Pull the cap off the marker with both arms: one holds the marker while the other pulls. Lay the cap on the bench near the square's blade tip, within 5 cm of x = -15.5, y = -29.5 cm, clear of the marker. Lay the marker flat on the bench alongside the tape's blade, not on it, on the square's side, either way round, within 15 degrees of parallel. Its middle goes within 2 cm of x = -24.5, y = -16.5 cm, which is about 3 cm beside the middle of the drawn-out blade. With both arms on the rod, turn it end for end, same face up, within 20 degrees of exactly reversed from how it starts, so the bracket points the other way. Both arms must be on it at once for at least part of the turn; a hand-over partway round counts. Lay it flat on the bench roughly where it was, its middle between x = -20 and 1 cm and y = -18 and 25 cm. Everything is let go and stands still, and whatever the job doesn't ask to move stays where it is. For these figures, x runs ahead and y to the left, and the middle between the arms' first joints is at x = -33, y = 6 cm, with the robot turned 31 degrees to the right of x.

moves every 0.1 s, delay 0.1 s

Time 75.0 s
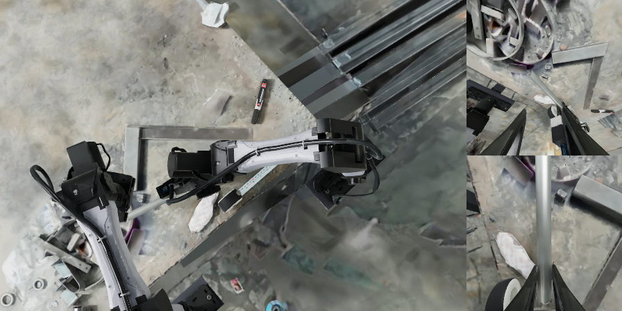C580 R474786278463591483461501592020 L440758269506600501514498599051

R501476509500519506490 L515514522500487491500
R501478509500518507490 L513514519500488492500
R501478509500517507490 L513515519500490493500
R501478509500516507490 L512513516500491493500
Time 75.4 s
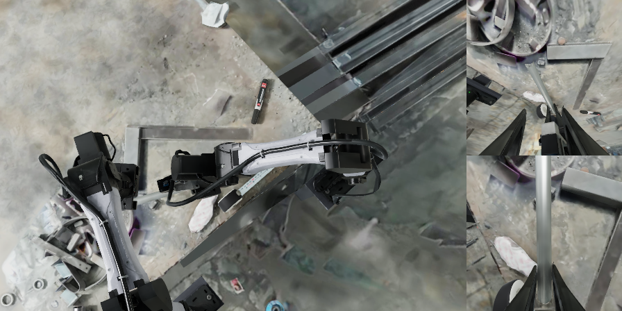C580 R475786279461591488475502597020 L443763275514599502502498600051

R499477508501512507490 L509509510499494495500
R499477507501510507490 L508510507498495496500
R499477507501509507490 L507510507498497496500
R499477507501508507490 L507511507498497496500
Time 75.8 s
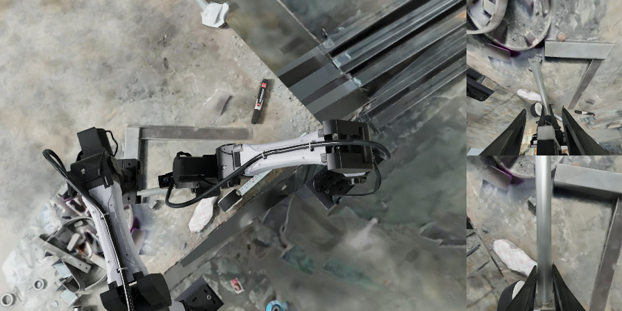C580 R475786279461591490483503598020 L445765276517598501496499600051

R500477507501508507490 L506512507498498496500
R500478507502508507490 L506512507498498497500
R500478507502508507490 L507512506498498497500
R500478507502507507490 L507510505498498497500
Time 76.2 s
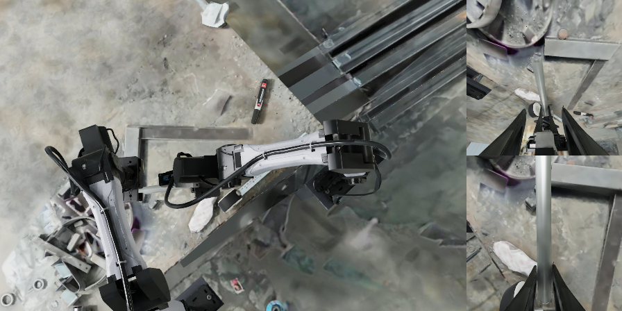C580 R475786279460591492487503599020 L445768278520598500494501600051

R500478507502506507490 L506508504498498497500
R499478507502505507490 L504506503
R499478506502504507490 L504505503
R499478506502503507490 L504504503
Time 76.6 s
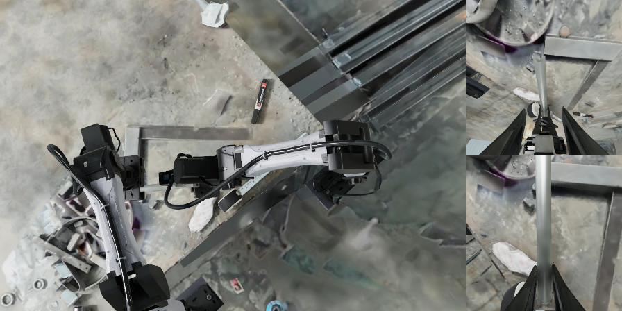C580 R475786280460592493489503599020 L446769278521598499493502600051

R499478506502503508490 L503504503
R499478506502503507490 L503504503
R499478506502503507490 L503504503
R498477506502503508490 L503504503
R498477506502503507490 L503503503
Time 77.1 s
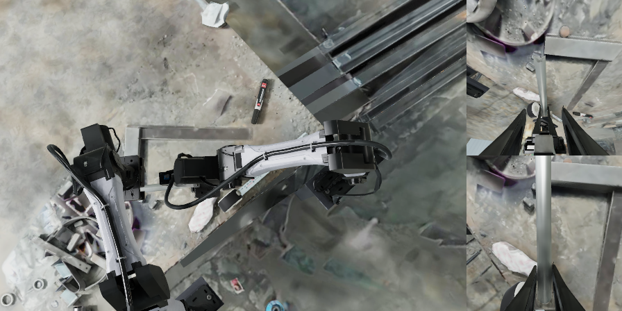C580 R476786280460592493489503599020 L446769278521598499492503600051

R499477506502503507490 L503503502
R498477506502503507490 L502501502
R498477506502503507490 L502500502
R498477506502503507490 L501500502
R498477506502503507490 L501500502
R498477506502503507490 L501500502
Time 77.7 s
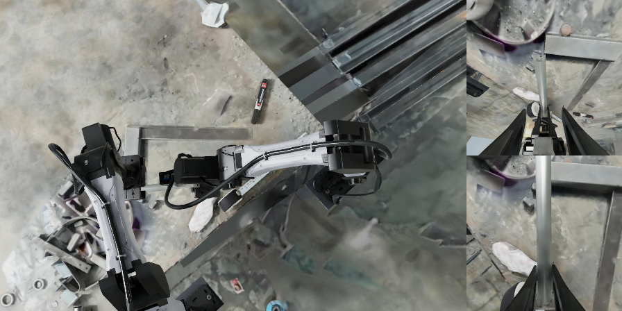C580 R475785280460591493490503599020 L447770278522598498492503600051

R499480505501503507490 L501500502
R500487504501502505490 L501500502
R500496503
R501501502
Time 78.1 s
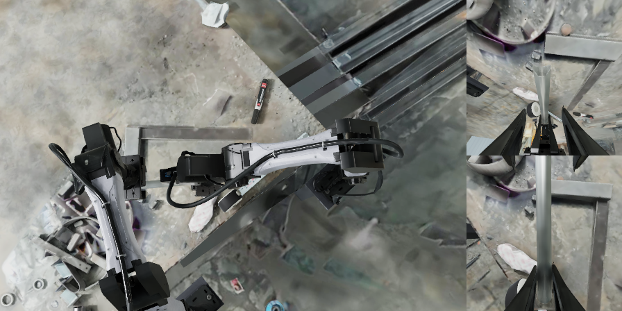C580 R475780281454589495491501600020 L447770278522597498492504600051

R500502502
hold
hold
hold
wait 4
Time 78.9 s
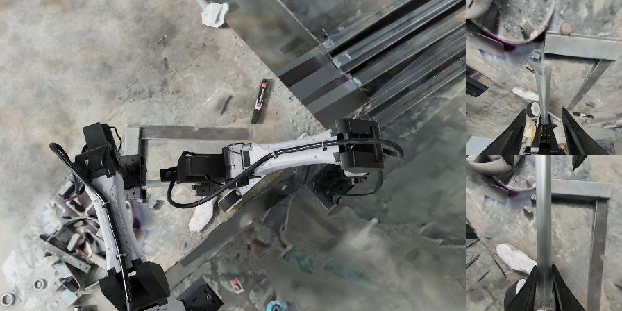C580 R475780281454589495491501600020 L447770278522597498492504600051

hold
R500500500 L501500500501500503500
L502501500502499506500
L505506497501499506500
L505510491499498506500
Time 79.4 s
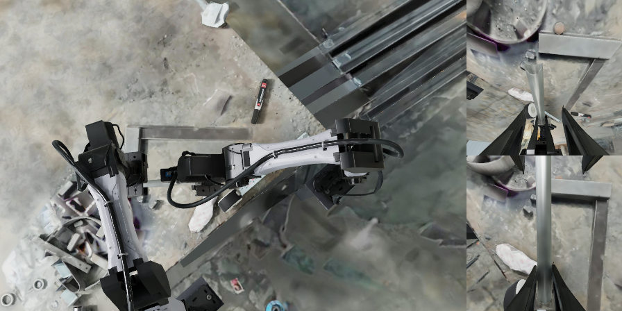C580 R475780281454589495492501600020 L448773281520598501493501600051

L503506489499498506500
L502502490499498505500
L502506491497498502500
L502512491495499499500
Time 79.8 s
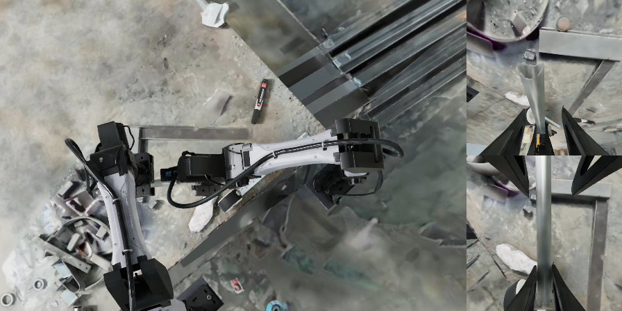C580 R475780281454589495492501600020 L450777281518598499491502600051

L501510491495499499460
L500509491496499500460
L500508492496499500471
R500499496 L499507492496499500481
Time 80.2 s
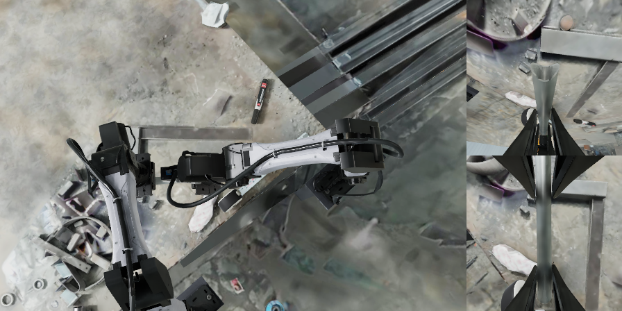C580 R475781282454589498494499600020 L450777280518598498491503600020

R500499496 L499507493497500500481
R500499496 L499507493497499500481
R498499495499503500490 L498507495496504500490
R497498494499507500490 L496507498496509501490
R494498492499515500490 L494507504497516501490
R490498491500521501490 L491506508498522501490
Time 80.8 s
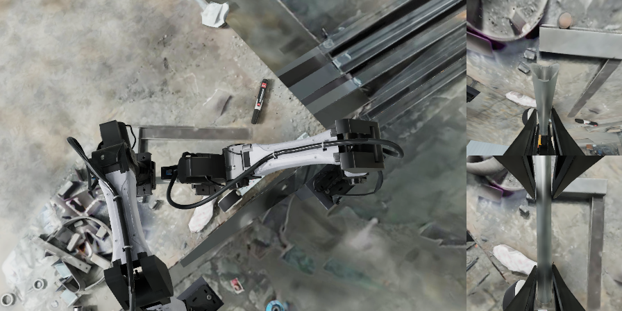C580 R476781282455589500500500600020 L451778281519598496497505600020

R486497490500525501490 L489505510499526501490
R482497491501526501490 L488504512500528502490
R484496493501519502531 L489502507500520503490
R487496496501511503531 L490502503501512503490
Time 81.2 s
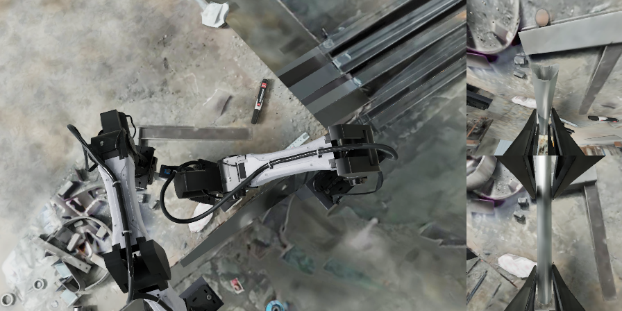C580 R474781279457590509523501597027 L449779285519598490521505598020

R490497498501506502522 L492500500500506503490
R495504503502505499500 L496496500501504502490
R496504504503503498500 L496494500502503501490
R497505503503503498500 L497494500502502501490
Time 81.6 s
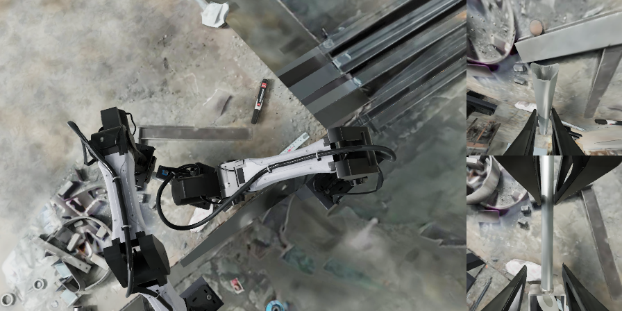C580 R472779277454588509526503597049 L448781285517598489525507597020

R499495503503502498500 L497494500
R501485502503502497500 L497494500
R508476511502505496495 L497494499
R513471518501509496495 L497494500
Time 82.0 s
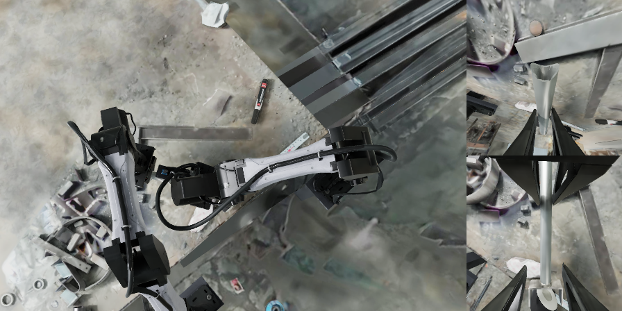C580 R474775278457590510527502596047 L448781285517598489525507597020

R512476519501510497500 L497494500
R512483527500513497500 L497494499
R517492536499516494500 L497494500
R518497537499516493500 L497494499
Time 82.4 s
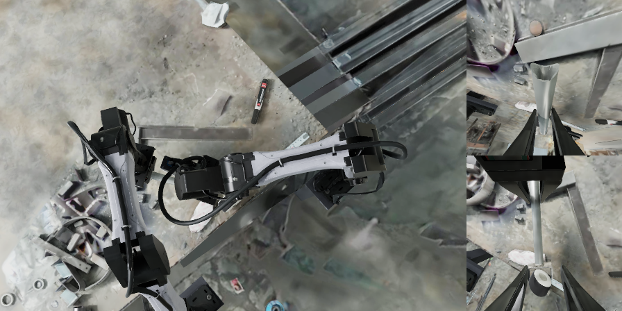C580 R480769284463592513536501593045 L448781285517598489525507597020

R519498536498517494500 L498494499501505500490
R521500535497517493500 L498494499501508500490
R521502533496515493500 L498494500502508500490
R522505533496516492500 L499494498501512499490
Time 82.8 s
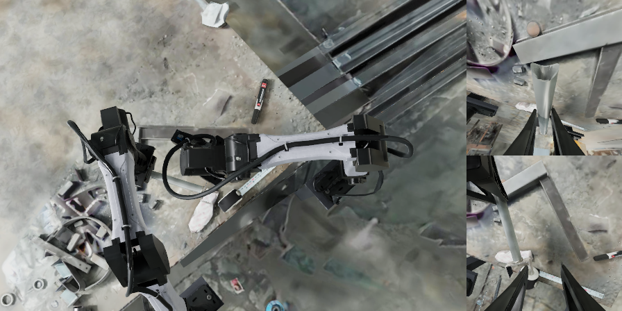C580 R486767295470594516551501586045 L448781286517598489529506596020

R525508534495516491500 L500493497501515499490
R524510530495515491500 L500494497501516499490
R526511531494515491500 L501494497500518499490
R529513532493516490500 L502494496500520498490
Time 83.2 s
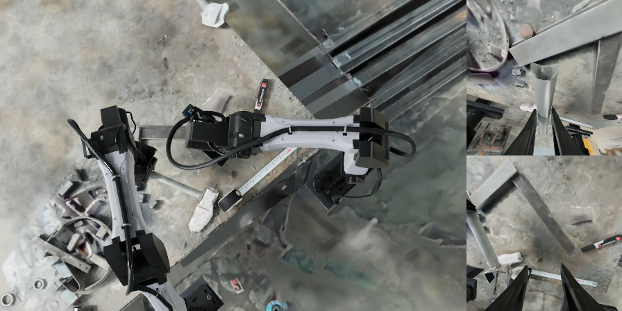C580 R491767306477596516564503577045 L448780286517598487541505591020

R527514528494514490500 L502494497500518498490
R528515528493515490500 L502494496500520498490
R530516529492516489500 L502495495500521498490
R527515525493514490500 L502495495500518499490
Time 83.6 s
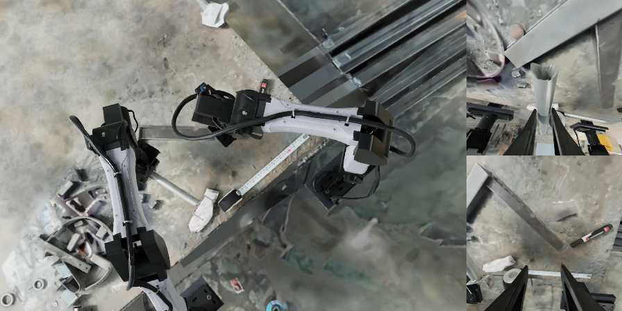C580 R498768316485598513576503565045 L449780285517597484556504583020

R527516525491515490500 L502496495500520499490
R528517526489516489500 L503495495500522499490
R523517520491513490500 L502495495500518499490
R519517521491514491500 L503496494500519499490
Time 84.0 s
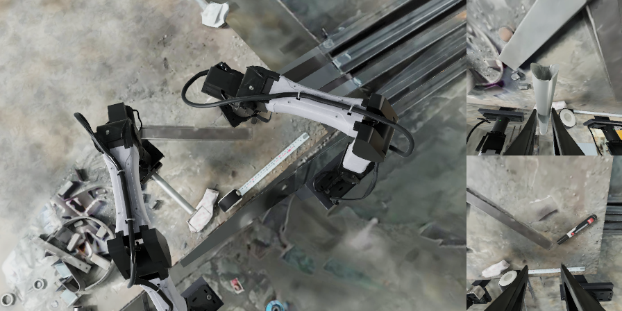C580 R507770326491599508586503552045 L450781285515597481570503571020

R520517523489516491500 L503497493499521499490
R522518528487520490500 L505499491499524499490
R520516529486522491500 L506500490498526499490
R517514524486521493500 L507503488498527499490
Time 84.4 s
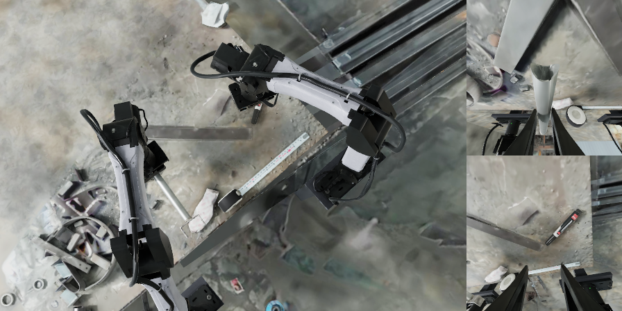C580 R513772334498600500594502535045 L452781285513597480583501556020

R515513521485521494500 L507506486497527499490
R513514517485521495500 L507511485497527499490
R511516515484522495500 L506513486498527499490
R510520513484522495500 L505519486498524500490
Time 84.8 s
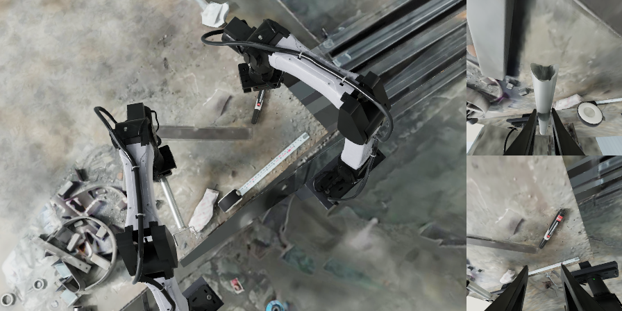C580 R518774341498599488599503514045 L456786283510596475594500534020

R509522512484521496500 L503521487499521500490
R507519507487516497500 L500512488499515501490
R505522504488514497500 L498507489499510501490
R504524503488513497500 L497506491499506501490
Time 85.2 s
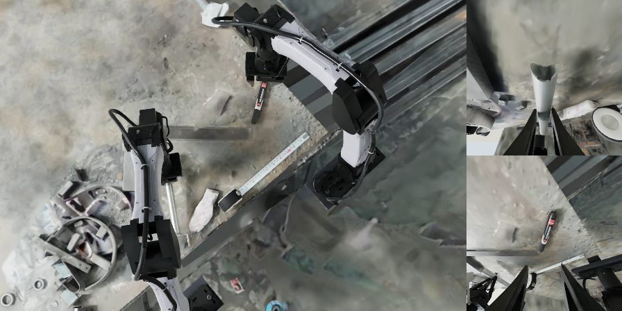C580 R520777345495598479600504496045 L458794282506596473598499519020

R506529502487513496500 L497506491499505501490
R507526500489510496500 L498503491499504501490
R507526496490508495500 L498500491499503501490
R507525495490506495500 L498497491498503501490
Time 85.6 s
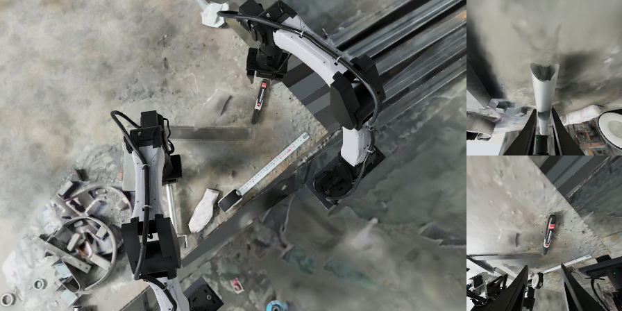C580 R520780347491596475599506486045 L457797282506596474599498517020

R508526495490506495500 L498496491498503501490
R508527495490505494500 L498495492499503501490
R508527494490505494500 L498495492499502501490
R508527494491505494500 L498495492
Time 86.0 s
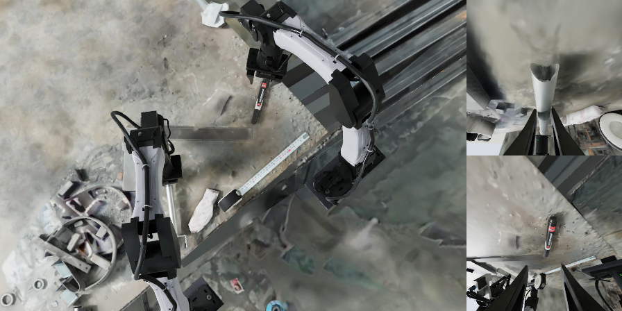C580 R519783347489596473598506482045 L457797281506596474599498517020

R509525494491505494500 L498495492
R509522495491504494500 L498495492498502501490
R509520495492503494500 L498495492
R509519495492502495500 L498495493
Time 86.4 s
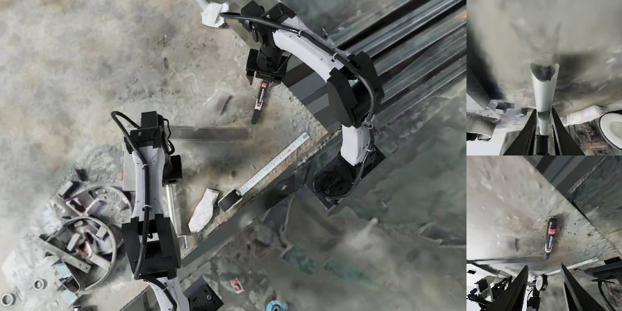C580 R520785347489595472598506480045 L457797281506596474599499516020

R509518494492502495500 L498495493
R509518494492502494500 L499495493
R508518494493502494500 L499495493
R508518494493502494500 L499495493
